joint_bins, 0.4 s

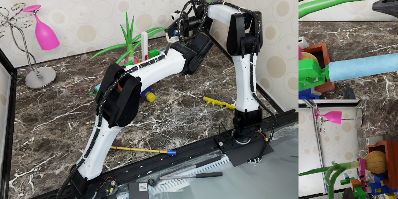R joints -5 129 115 -55 -79 22, 486 -182 225, 16 97 -19, -4 -18 -98, 0. L joints -67 127 116 -44 -52 -49, 338 -125 198, 86 1 -51, 0 -100 -1, 0. Camera -237 166 730, 59 -21 -78, -34 -94 0

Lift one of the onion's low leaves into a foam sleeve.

128 127 127 129 128 129 0 128 128 128 128 128 128 0
